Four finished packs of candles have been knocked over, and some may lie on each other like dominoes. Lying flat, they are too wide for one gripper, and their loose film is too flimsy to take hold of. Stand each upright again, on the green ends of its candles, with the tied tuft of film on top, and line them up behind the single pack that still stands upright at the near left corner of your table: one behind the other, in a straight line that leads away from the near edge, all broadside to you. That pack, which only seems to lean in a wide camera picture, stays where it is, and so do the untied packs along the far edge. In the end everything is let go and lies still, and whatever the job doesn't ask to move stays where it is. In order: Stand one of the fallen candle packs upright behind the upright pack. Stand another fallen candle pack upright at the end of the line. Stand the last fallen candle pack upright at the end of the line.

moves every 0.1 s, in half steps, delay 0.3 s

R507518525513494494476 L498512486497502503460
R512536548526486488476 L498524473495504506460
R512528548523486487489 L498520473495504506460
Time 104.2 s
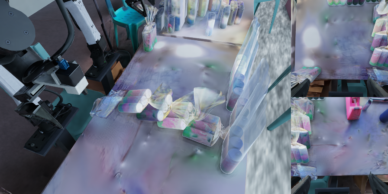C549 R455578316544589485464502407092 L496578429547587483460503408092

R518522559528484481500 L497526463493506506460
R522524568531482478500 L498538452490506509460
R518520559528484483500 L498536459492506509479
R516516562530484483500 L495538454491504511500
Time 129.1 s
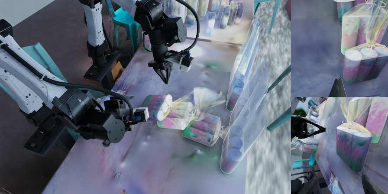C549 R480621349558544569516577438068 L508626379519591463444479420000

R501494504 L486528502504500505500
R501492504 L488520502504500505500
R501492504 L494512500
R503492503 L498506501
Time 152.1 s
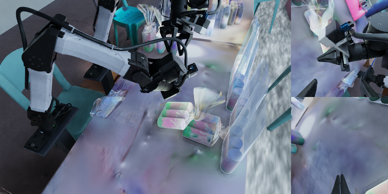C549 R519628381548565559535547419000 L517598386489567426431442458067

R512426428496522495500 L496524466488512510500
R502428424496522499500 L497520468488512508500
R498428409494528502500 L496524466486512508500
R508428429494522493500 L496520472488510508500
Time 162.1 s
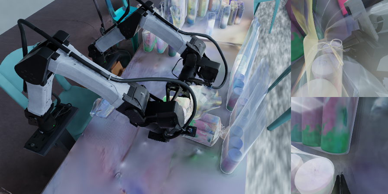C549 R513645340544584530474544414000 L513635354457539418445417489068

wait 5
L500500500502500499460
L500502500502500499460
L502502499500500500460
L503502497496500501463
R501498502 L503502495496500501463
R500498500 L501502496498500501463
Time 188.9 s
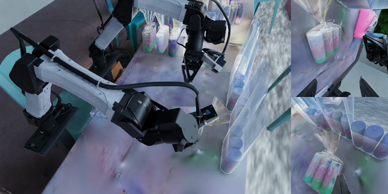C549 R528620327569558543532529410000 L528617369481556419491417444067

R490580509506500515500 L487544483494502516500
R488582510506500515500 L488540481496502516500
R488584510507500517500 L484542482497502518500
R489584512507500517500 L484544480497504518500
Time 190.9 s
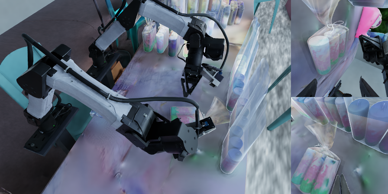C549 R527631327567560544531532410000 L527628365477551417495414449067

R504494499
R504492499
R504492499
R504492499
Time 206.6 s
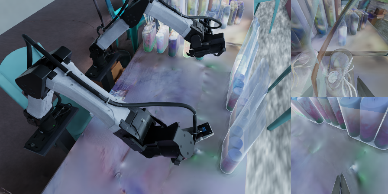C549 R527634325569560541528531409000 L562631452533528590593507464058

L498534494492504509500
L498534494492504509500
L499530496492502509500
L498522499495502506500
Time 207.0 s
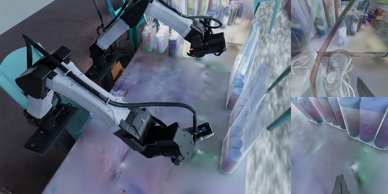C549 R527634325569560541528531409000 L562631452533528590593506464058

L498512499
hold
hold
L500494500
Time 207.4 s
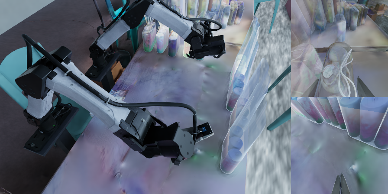C549 R527634325569560541528531409000 L562635451533532589592508462058

L500494500
L501494502
L500496500
L500496500
L500496500
L501496502
L501496502
L500496500
L498496501
L498496501
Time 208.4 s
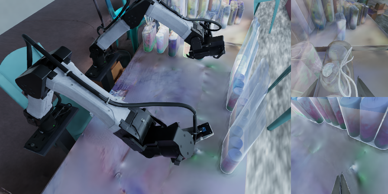C549 R527634325569560541528531409000 L562636451534532589592508462058

L500496500
L501494502
L501494502
L498490492
L495486485500504500500
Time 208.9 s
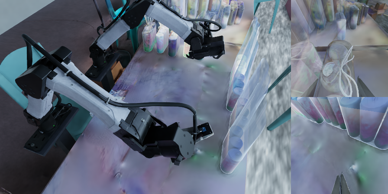C549 R527634325569560541528531409000 L562636451533532589592509462058

L491478469499508498500
L487468458499510498500
L485452444499514496500
L485442436498516494500
L484442438498514494500
L484448440499514496500
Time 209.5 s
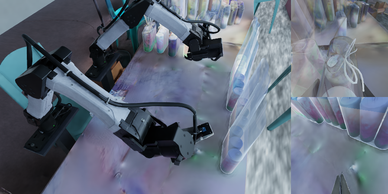C549 R527634325569560541528531409000 L560637449534532588591511460058

L470452436499516498500
L458454429498520499500
L467458445497516497500
L459444441496518495500
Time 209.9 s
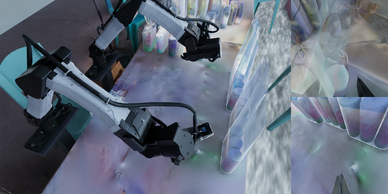C549 R527634325569560541528531409000 L557630440542532585588510454058

L449434434497520497500
L433418428497524497500
L425406424496528495500
L448432451496518495500
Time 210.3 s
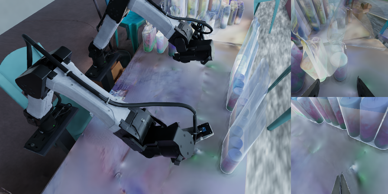C549 R527634325569560541528531409000 L551626432548532582584510447058

L472462477498510499500
L489492493
L493502498
L495498497
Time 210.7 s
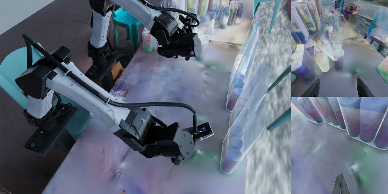C549 R527634325569560541528531409000 L540613421560532574576507436058

L496496495
L496496495
L497494497
L499494498
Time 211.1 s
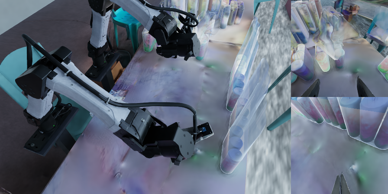C549 R527634325569560541528531409000 L540613421560532574576507435058

L499496498
hold
hold
hold
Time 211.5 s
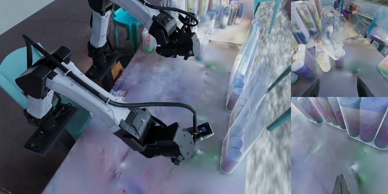C549 R527634325569560541528531409000 L539613421560532574576508435058

hold
hold
hold
hold
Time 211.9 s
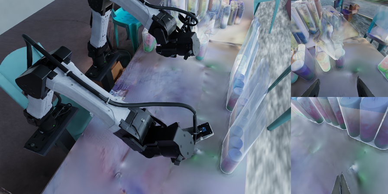C549 R527634325569560541528531409000 L539613421560532573576508435058

hold
hold
hold
hold
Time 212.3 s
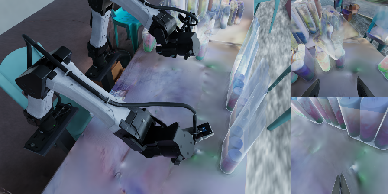C549 R527634325569560541528531409000 L539613421560532573576508435058

hold
hold
hold
hold
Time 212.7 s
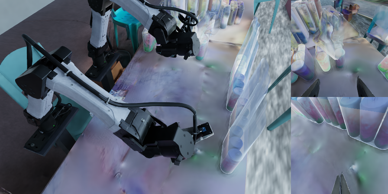C549 R527634325569560541528531409000 L539613421560532573576508435058

done
